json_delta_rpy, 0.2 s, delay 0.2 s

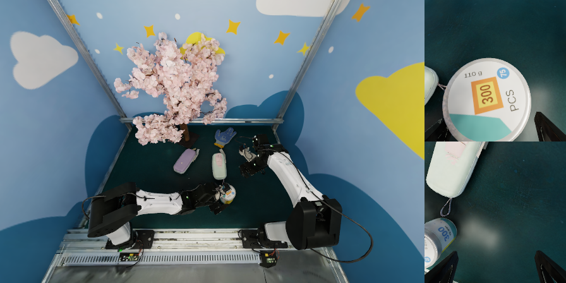R 290 -260 148, 21 12 -97, 50 -87 0, 90. L 179 -124 70, 30 -72 -62, -92 -39 0, 89. Camera -52 -54 803, 63 -2 -78, -1 -100 2

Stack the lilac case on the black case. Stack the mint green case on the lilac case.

{"right": {"grip": 1.00}, "left": {"position": {"x": -5.2, "y": 11.4, "z": 11.9}, "rotation": {"roll": -1.5, "pitch": -0.7, "yaw": 0.0}, "grip": 1.00}}
